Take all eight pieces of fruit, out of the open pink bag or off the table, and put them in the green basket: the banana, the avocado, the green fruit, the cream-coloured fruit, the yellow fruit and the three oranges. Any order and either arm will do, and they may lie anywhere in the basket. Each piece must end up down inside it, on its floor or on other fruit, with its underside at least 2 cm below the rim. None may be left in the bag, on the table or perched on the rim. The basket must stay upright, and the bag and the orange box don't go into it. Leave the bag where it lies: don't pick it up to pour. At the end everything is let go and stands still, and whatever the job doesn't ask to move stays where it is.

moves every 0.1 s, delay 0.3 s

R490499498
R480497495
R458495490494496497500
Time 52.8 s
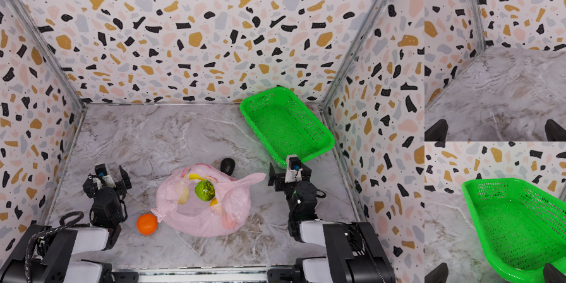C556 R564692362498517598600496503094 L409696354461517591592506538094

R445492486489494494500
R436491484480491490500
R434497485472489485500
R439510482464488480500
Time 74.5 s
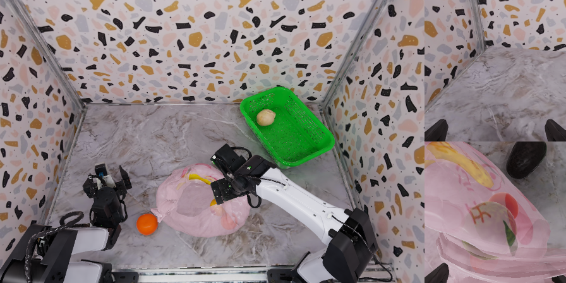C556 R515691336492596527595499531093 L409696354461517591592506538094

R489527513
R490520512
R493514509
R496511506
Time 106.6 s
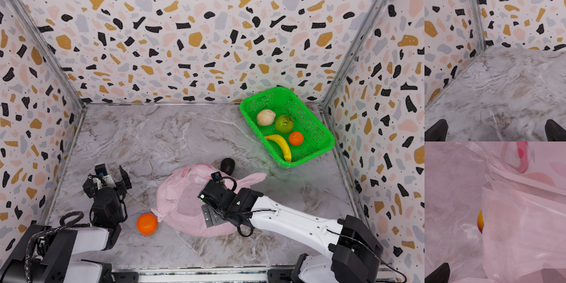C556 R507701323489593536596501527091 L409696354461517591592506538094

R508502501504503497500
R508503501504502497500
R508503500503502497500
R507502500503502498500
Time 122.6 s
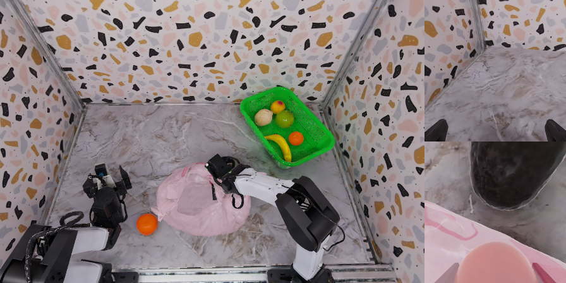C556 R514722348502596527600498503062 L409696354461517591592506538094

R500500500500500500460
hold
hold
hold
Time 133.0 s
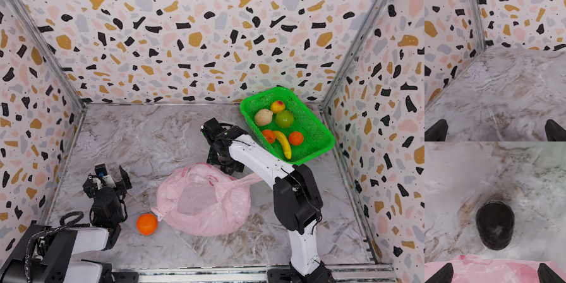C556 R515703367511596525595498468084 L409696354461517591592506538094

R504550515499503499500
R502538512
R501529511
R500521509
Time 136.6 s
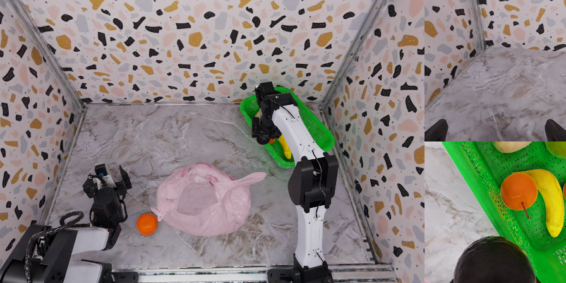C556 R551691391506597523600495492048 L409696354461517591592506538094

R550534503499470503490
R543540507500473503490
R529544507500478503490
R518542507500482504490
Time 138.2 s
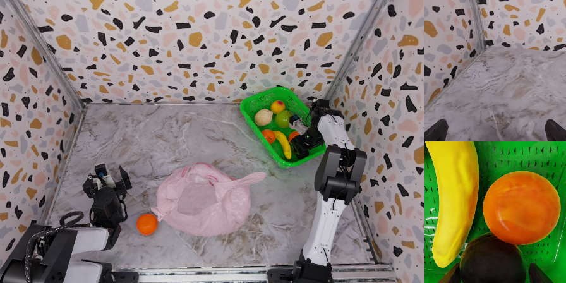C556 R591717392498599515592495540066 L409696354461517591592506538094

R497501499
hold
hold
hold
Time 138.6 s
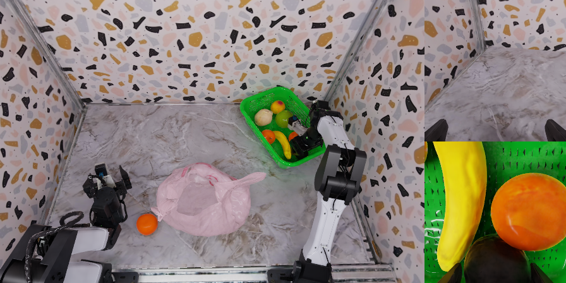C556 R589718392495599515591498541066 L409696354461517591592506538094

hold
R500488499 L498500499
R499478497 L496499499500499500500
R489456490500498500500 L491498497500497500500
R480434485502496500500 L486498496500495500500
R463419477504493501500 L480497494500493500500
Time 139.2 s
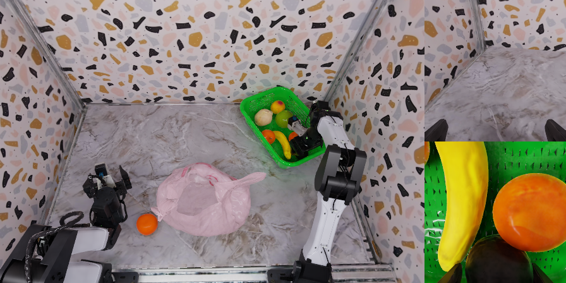C556 R589718392494599515591499541066 L409696354461517591592506538094

R448413470506490501500 L477497493499492500500
R433424463505487502500 L474497491499491500500
R427442454502486503500 L473497490499490500500
R426462450500486503507 L471498490498490500500
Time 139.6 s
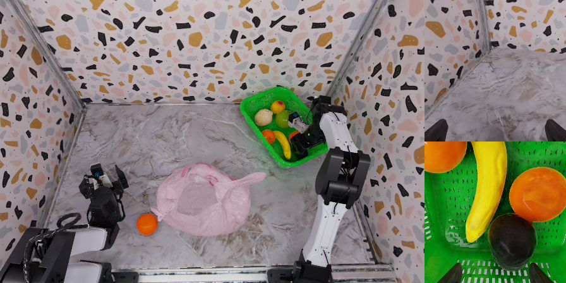C556 R584705387493599515590499543066 L405695353457516589590505543094

R426472450500486503507 L470499490498489500500
R425478451501486503510 L470497490498489500500
R424480454503486504506 L472497491499490500500
R425486455504486504509 L473494493500490500500
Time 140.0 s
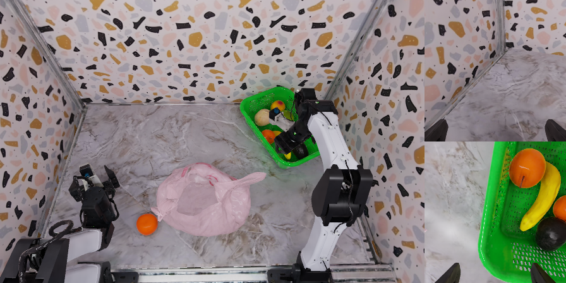C556 R558686373487598518579499561073 L395693350447516583585505553094

R425490458505487505506 L474493494500491500500
R425495460506487505509 L477492496500492500500
R424498463507487506506 L480492496501493500500
R424501464508487506506 L486494498500495500500
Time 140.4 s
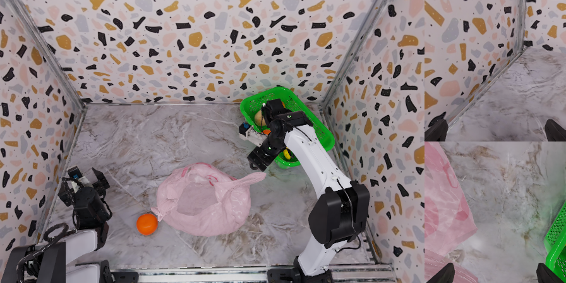C556 R532684356482597515565501576084 L387693347438517577579506562094

R424503466508488506500 L490495498500496500500
R424504467508489507500 L494495500
R425505469508490507500 L496494500
R425511470508491506500 L496494501
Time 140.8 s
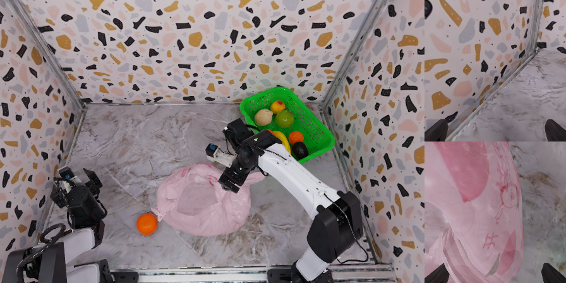C556 R510687343476596512550501586092 L382692346434518573575506566094

R424518471507491504500 L496494501
R424521472506492504500 L496494501
R422517474507493505500 L496494500
R427509480507496507500 L497495500
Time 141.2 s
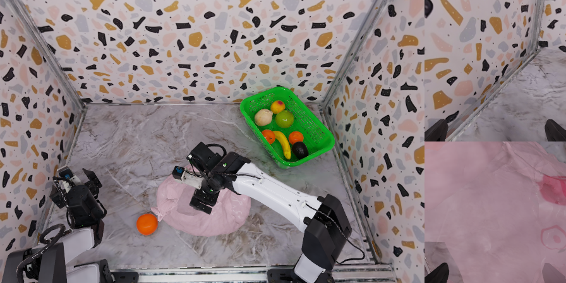C556 R486690328469594512534500594093 L382692346434518573575506566094

R432504484507497507500 L498497500
R447502491506500506500
R457502495506501505500
R470502499505502504500
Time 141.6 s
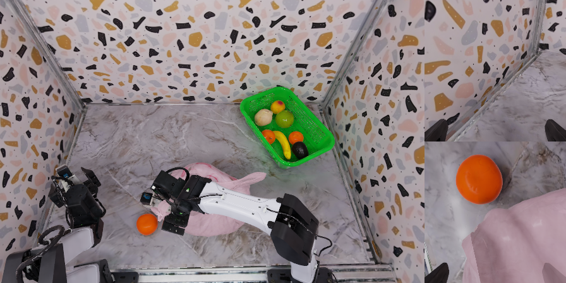C556 R462701315467594508521499598093 L381691346433517572574505567094

R476501502504502504500
R482498504504502504500
R486494505504503504500
R488492504504502504500
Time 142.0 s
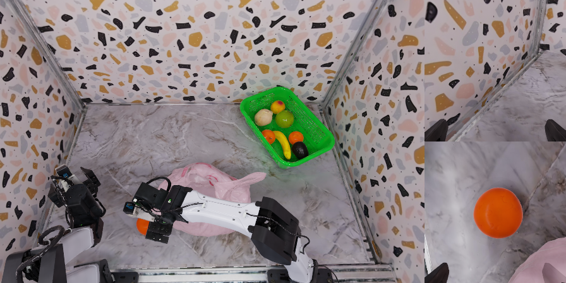C556 R454704312465593509519498598093 L381691346433517572574506567094

R488491503504502503500
R489492503504502503500
R489492503504502503500
R492494502503501502500
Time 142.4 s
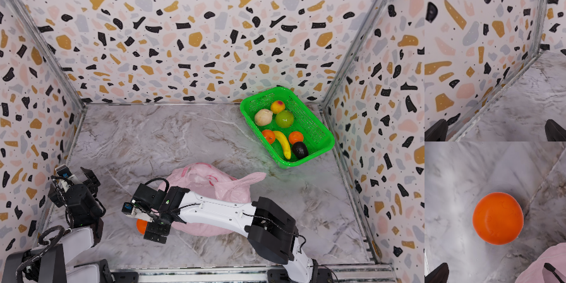C556 R453705312465593510520497598093 L381691346433517572574506568094

R495497502
R498499502
hold
hold
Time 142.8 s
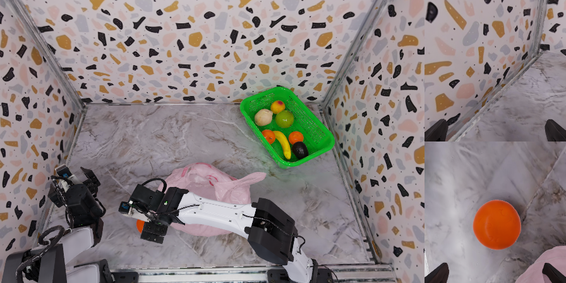C556 R450703313463592513521495598093 L381691346433517572574505568094

hold
hold
R495510501
R491520502
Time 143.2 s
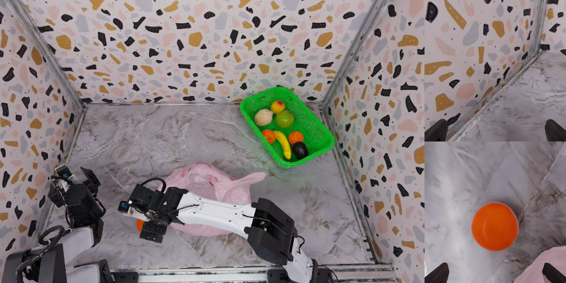C556 R450703313463592514521494598093 L381691346433517572574505568094

R485533503
R481541504
R482536504
R483527504
R485515504501500504500
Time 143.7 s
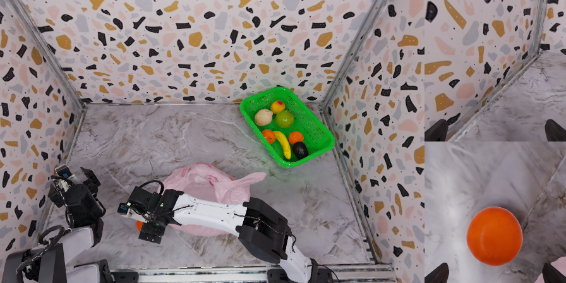C556 R447713314465593513521495598093 L381691346433517572574506568094

R486508504501500504500
R490503503501500503500
R493500502
R497499500500500501460
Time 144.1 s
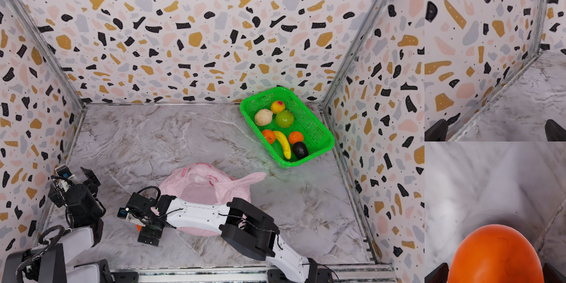C556 R444722315465593513521495598093 L381691346433517572574506568094

R498498500500500501460
R499499500500500501460
R499499500500500501460
R499499499500500500460
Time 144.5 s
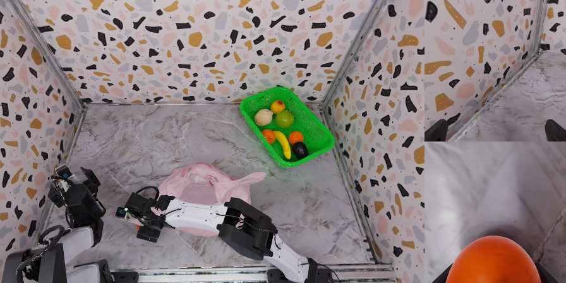C556 R442722315463592513521494598068 L381691346433517572574506568094

R500500499500500500460
hold
hold
hold
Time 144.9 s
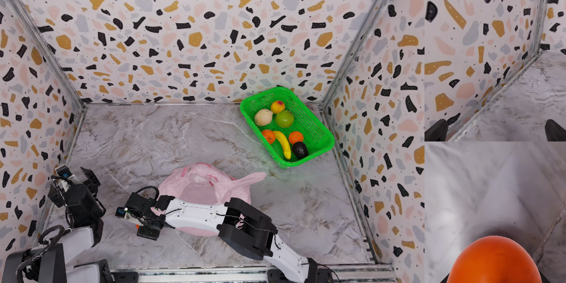C556 R442722315463592513521494598062 L381691346433517572574506568094

hold
R503489502
R505479503
R516459509500501501490
R525438516
R541423526501501504490
R554419535501501506490
R566431538501501506490
R574450535499499504490
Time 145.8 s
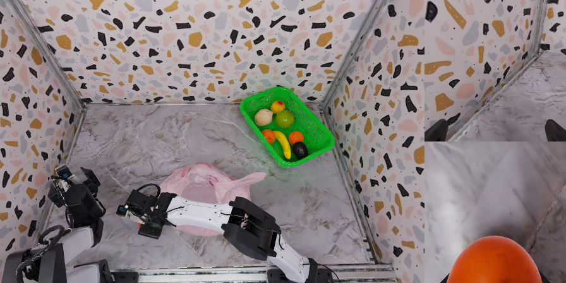C556 R446712318463592514522494597062 L381691346433517572574506568094

R577466532498498503490
R576472531498497503490
R576473531499497505490
R574473530499496507490
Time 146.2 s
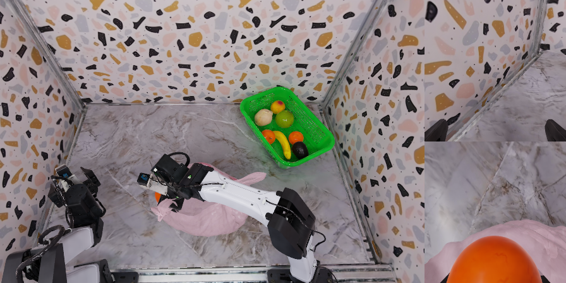C556 R464693332457588519529494596062 L381691346433517572574506568094

R573477529500495508490
R572480528500494508490
R571486526499494508490
R570488525499494508490
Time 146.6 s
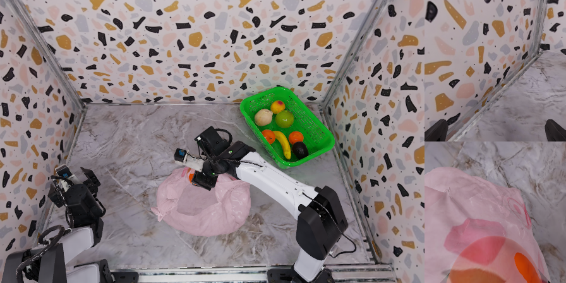C556 R492685350453586522534495594062 L381691346433517572574506568094

R568489525500493509490
R566490528501493510490
R564496531500493510490
R563503531499493510490
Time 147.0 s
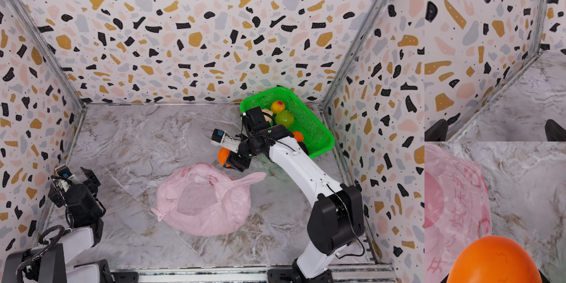C556 R515683362450584523538496593062 L381691346433517572574506568094

R561509530499493510490
R560512529499494511490
R556519528499494511490
R554525529499494511490
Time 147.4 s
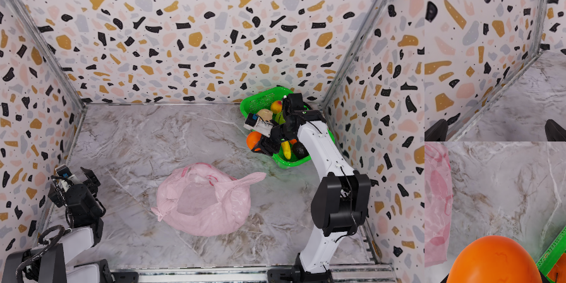C556 R539683378446580526540497592062 L381691346433517572574506568094

R543535525499495510490
R534542522499495510490
R516542512498496509490
R505538509499496509490
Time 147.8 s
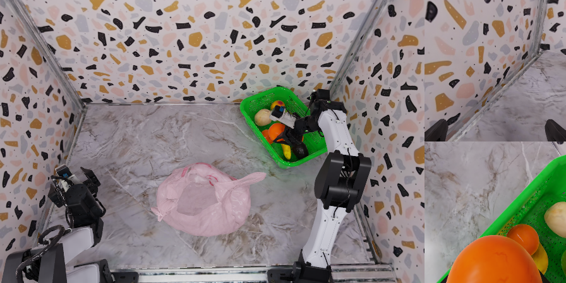C556 R562691393441576527540498592062 L381691346433517572574506568094

R495528503500497507490
R492520503501498506490
R491513501501498506490
R490513498500498506490
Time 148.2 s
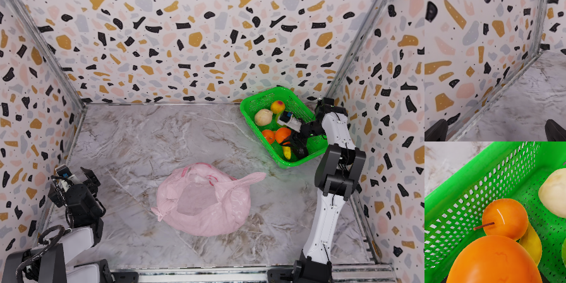C556 R570709399438575524538502592062 L381691346433517572574506568094

R489512495498498506490
R490509493497499506490
R490506493497499506519
R491506492496499506519
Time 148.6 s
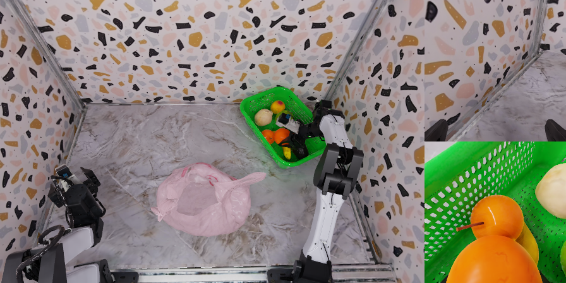C556 R570712402438574527538498593062 L381691346433517572574506568094

R491504491496499506517
R491504491495499506500
R492504491496499506500
R494503493496499504500
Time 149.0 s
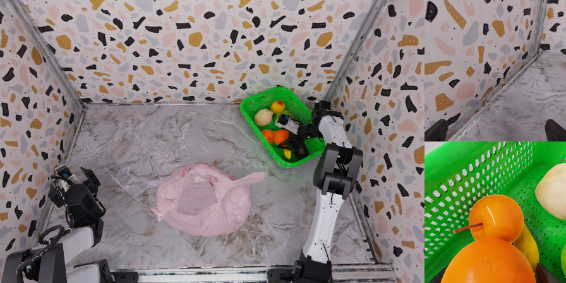C556 R570713402438573528538497593079 L381691346433517572574506568094

R497501494497499503500
R499500497
hold
R501498500
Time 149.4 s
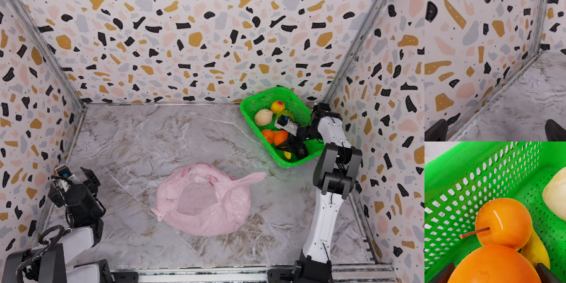C556 R568714400434571525537502593080 L381691346433517572574506568094

R502498501
R502498502
R502498502
R502499502
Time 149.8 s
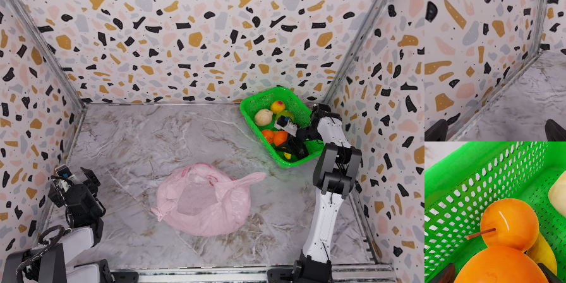C556 R567714399433570524537504593080 L381691346433517572574506568094

R502500502
R502500501
R502500501
hold
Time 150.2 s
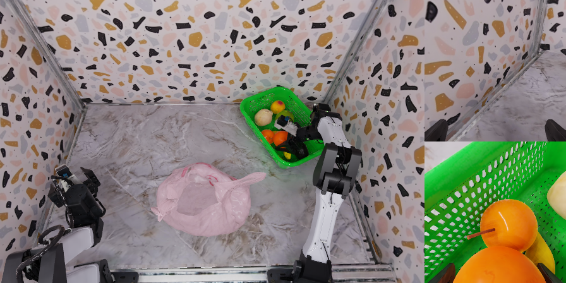C556 R567713400433570524536503593080 L381691346433517572574506568094

hold
R505491498
R509481494
R517463486498511496500
R524448478495522493500
R529436474493535490511
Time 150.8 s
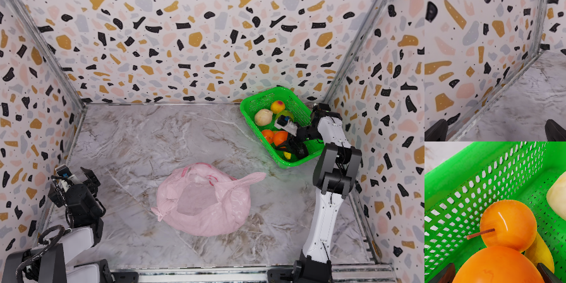C556 R567713400433570524536503593080 L381691346433517572574506568094

R530428481495542487511
R529434486495546486508
R529445486493547486500
R527459486492541489500
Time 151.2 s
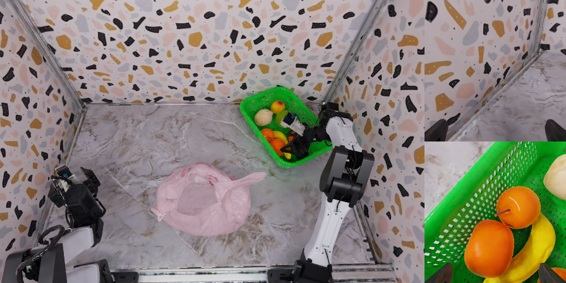C556 R573698391445577532557507582090 L381691346433517572574506568094

R523467486493534491500
R516477487495525494500
R512482489497518495500
R508484493500512496500
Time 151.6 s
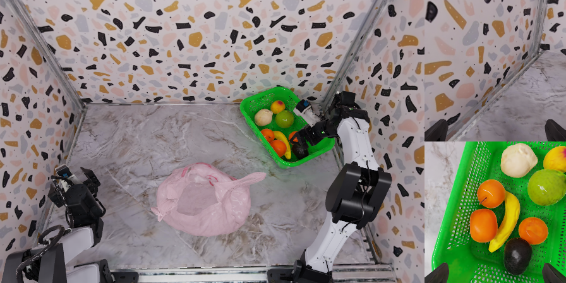C556 R581683388469585543584503553093 L381691346433517572574506568094

R505485496501507496500
R502486497502504497500
R501485498503503497500
R501484500504502497500
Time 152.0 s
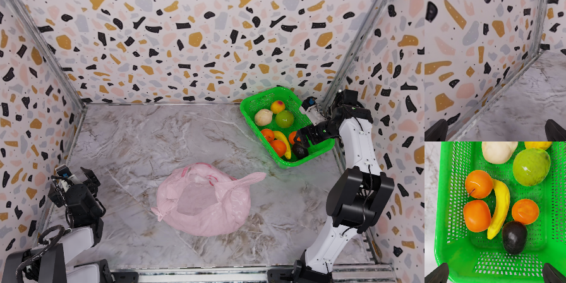C556 R584683386477588542590504542093 L381691346433517572574506568094

R501484501505502497500
R501485501505502498500
R501488501504501498500
R501495502
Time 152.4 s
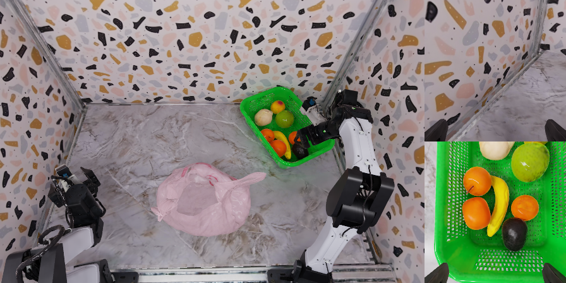C556 R584682385479588542591503540093 L381691346433517572574506568094

R500501503
R500504502
R500504502
R500504501
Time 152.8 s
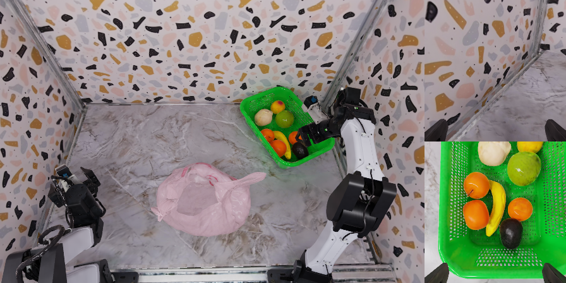C556 R584678385481587545592500540093 L381691346433517572574506568094

R500504500
R500504499
R500504499
R500504499
